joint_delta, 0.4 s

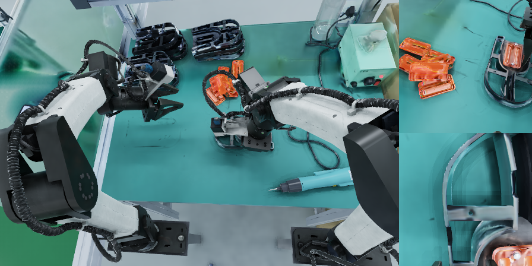R joints 33 102 61 -44 -12 -52, 251 -28 32, -3 22 -97, 100 -7 -5, 33. L joints 13 96 60 -43 59 76, 335 159 135, 28 -81 -51, -94 -34 2, 44. Camera 0 0 702, 38 15 -91, 5 -99 -14

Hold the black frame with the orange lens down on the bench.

R501445556407504520501 L500500500500500500499
